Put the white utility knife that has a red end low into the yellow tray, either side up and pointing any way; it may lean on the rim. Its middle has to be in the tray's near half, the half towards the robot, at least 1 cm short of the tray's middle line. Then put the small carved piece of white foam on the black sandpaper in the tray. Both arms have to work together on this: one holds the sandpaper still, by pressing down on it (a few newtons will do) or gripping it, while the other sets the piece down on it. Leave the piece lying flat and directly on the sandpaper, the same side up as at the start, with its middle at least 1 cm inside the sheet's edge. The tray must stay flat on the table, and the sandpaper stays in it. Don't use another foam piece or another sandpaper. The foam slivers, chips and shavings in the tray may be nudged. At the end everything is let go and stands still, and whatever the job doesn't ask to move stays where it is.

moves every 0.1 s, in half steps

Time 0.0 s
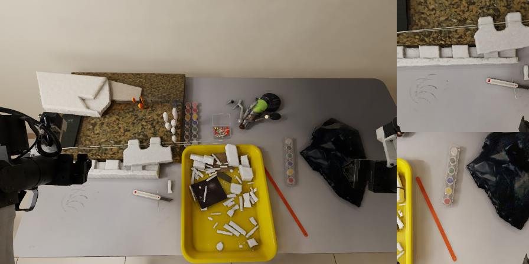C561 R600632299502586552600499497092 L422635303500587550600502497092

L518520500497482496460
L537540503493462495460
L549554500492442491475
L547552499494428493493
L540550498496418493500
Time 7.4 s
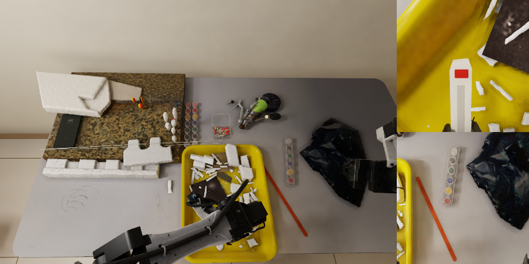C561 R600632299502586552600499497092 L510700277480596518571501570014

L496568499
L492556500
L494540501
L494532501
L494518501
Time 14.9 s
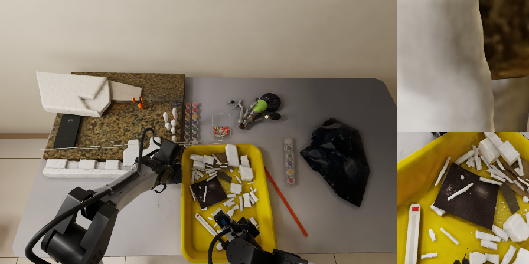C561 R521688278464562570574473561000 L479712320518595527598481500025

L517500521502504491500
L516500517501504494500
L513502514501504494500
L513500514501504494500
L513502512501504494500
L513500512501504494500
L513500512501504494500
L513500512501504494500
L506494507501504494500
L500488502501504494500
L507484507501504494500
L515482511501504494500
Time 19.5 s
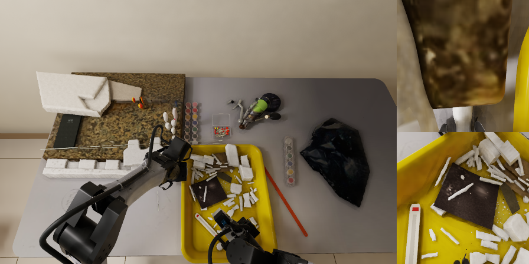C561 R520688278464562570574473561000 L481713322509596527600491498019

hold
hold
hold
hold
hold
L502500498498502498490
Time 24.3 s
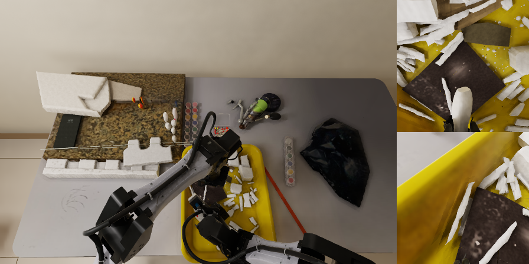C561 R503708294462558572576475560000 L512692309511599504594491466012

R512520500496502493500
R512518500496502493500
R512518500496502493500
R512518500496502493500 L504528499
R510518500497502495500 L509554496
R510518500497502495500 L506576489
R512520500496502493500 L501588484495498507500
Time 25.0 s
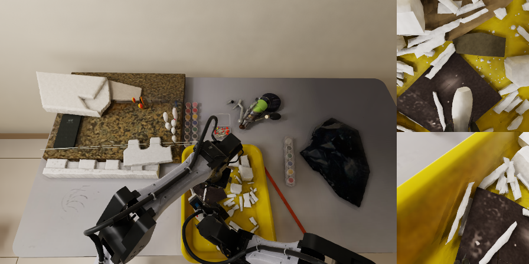C561 R503708294462558572576475560000 L515697310514599508593489465012

R512520500496502493500 L495586487493498507500
R512518500496502493500 L489582488492498510500
R512520500496502493500 L488576490492498512500
R512518500496502493500 L486576491490498512500
R512520500496502493500 L483568489490498512500
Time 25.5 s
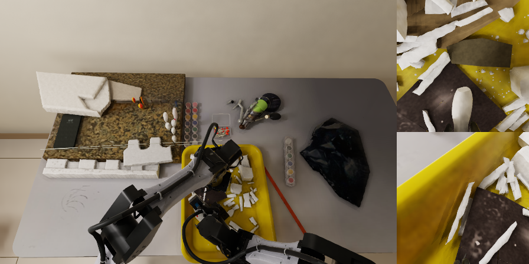C561 R503708294462558572576475560000 L516704310515598509593488466012

R512518500496502493500 L483558489490498512500
R512518500496502493500 L486550491492500512500
R512518500496502493500 L486548491492500510500
R510518500497502495500 L486548491492500510500
R510518500497502495500 L486548491492500512500
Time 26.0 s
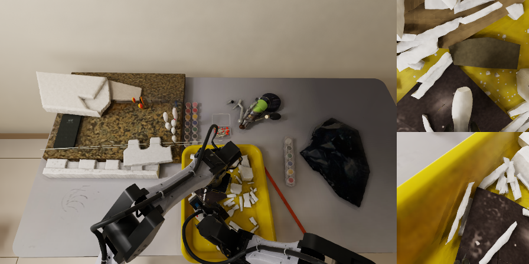C561 R503708294462558572576475560000 L516707309514599507594489467012

R512520500496502493500 L486540493494500509500
R512520500496502493500 L491522496495500507500
R512518500496502493500 L496508499
R512518500496502493500 L496506499
R512518500496502493500 L496510499
R510518500497502495500 L496514499
R510518500497502495500 L493516497
R512520500496502493500 L493520495
R512520500496502493500 L493520495
R512520500496502493500 L493520495
R512520500496502493500 L493520495
R512520500496502493500 L491520496
R512518500496502493500 L493520495
R512518500496502493500 L491520496
R512518500496502493500 L493520495
R510518500497502495500 L493520495
R510518500497500495500 L493514497498500502516
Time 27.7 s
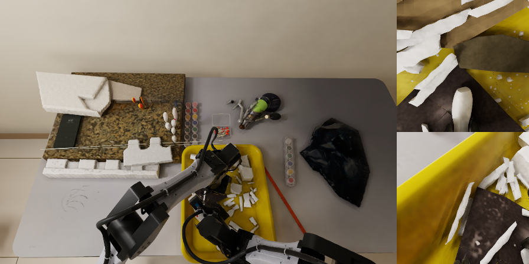C561 R503708294462558572576475560000 L515710308512599505594491467014

R512520500496500493500 L493508497498500502516
R512520500496502493500 L496498499500500500510
R512520500496502493500 L498486502504500497500
R512520500496502493500 L501470504505500495500
R512518500496502493500 L503452505509500492500
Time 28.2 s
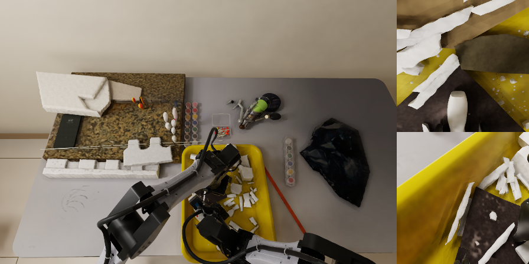C561 R503708294462558572576475560000 L515711308512599505594491467026

R508508500499502496500 L502426508509500492500
R506496501500502498500 L500400508509500492500
R503478504503502504500 L485370517510500490500
R499460506506502507500 L481344535515500485500
R497436507509502514500 L466346542519500482500
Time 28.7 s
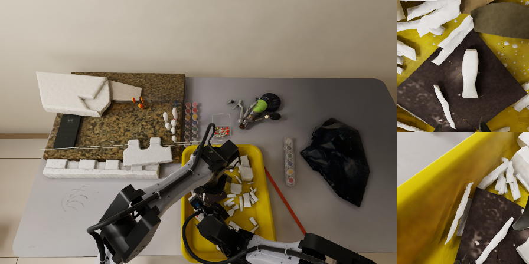C561 R503707294462558572576475560000 L510700306508600502594493467026

R491410508510502520500 L452362546519500482500
R500390498510500518500 L450390537515502485500
R509382486509500514500 L457406531514504487500
R529392463507500513500 L476424523514506487500
R546408444506502511500 L491434518512504487500
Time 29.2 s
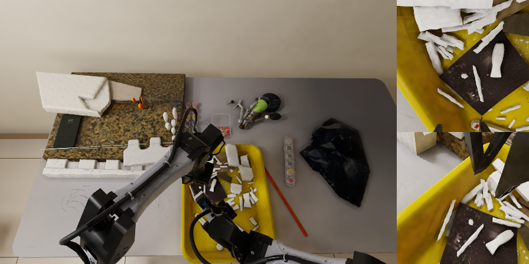C561 R507692291460555573577477560000 L500690311510599504594492468026

R547430439506502509500 L503442514512504487500
R541438449506504511500 L505444513512502487500
R525454472506508511500 L505444513512502487500
R512466489506508511500 L505444513512502487500
R506476499506508507500 L505450513512502487500
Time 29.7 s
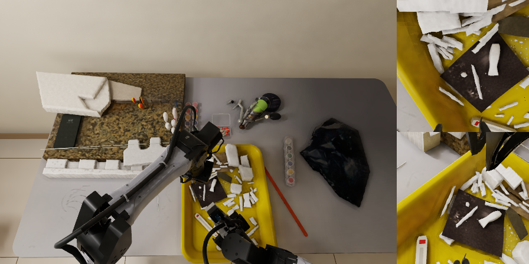C561 R513685283458554573577477560000 L500686312512599507594491467026

R506480499504506507500 L504466507507500493500
R504478497504504507500 L502486502
R502478498504504507500
R502480500503504505500 L500508500
R502488500 L500508500
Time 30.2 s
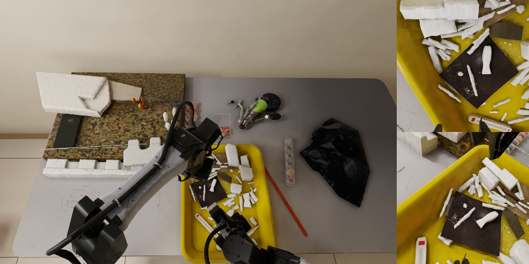C561 R514684283459552575578478558000 L501682312515598509593489466026

R500492500 L500508500
R498494500 L500508500
R498496500 L500508500
R496496501 L500508500
R496496501 L500508500
R496496501 L500508500
R496496501 L500508500
R496496501 L500508500
R496496501 L500506500
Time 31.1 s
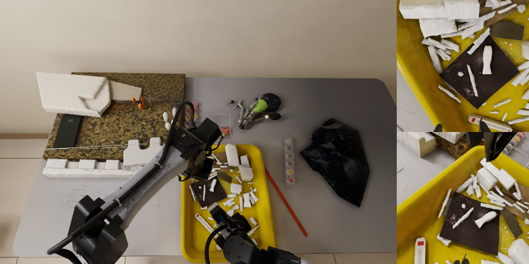C561 R514683283459551575579478558000 L501682312515599509594489466026

R496496501
R496496501
R496496501
hold
hold
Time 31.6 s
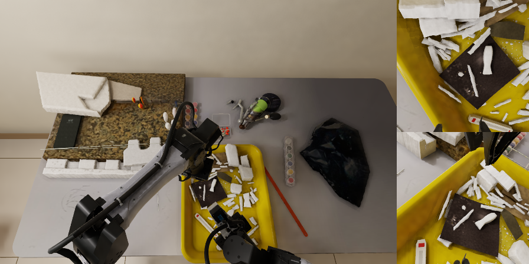C561 R514683283459551576579479557000 L501683312515599509594489466026

hold
hold
hold
hold
hold
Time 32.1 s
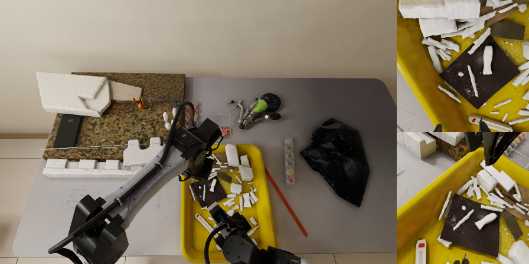C561 R514682283459551576579479557000 L501683312515599509594489466026

hold
hold
hold
hold
hold
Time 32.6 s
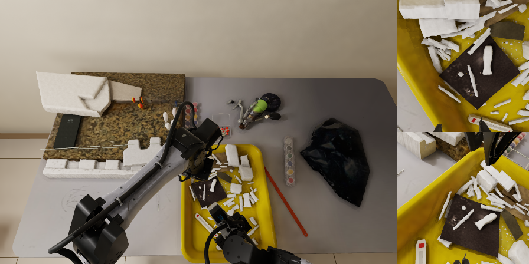C561 R514682283459551576579479557000 L501682312515599509594489466026

done
